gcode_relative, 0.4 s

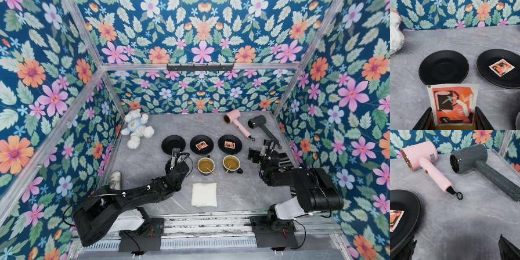R 369 -323 80, 91 -10 -41, -12 -99 -3, 96. L 292 151 128, 93 2 -38, 0 -100 -4, 45. Camera -126 67 876, 64 -2 -77, -2 -100 0

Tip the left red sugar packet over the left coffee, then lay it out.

T2 G91 G1 X-0.1 Y0.3 Z0.0 A0.0 B0.1 C0.0 S39.9
